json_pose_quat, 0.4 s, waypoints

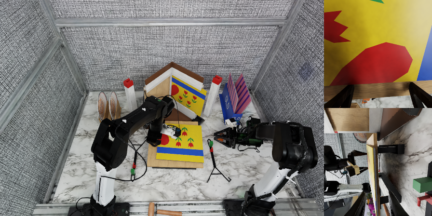R 309 -213 106, 25 94 -23, -6 -22 -97, 36. L 311 92 105, 1 5 -100, -99 17 0, 84. Camera -151 66 873, 65 -1 -76, -2 -100 0
{"right": {"position": [0.309, -0.213, 0.106], "rotation": [0.616, -0.776, 0.103, -0.082], "gripper": 0.036}, "left": {"position": [0.311, 0.092, 0.105], "rotation": [0.021, -0.643, 0.765, 0.018], "gripper": 0.084}}

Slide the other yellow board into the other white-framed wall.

{"right": {"gripper": 0.037}, "left": {"position": [0.318, 0.057, 0.101], "rotation": [0.005, -0.604, 0.797, 0.003]}}
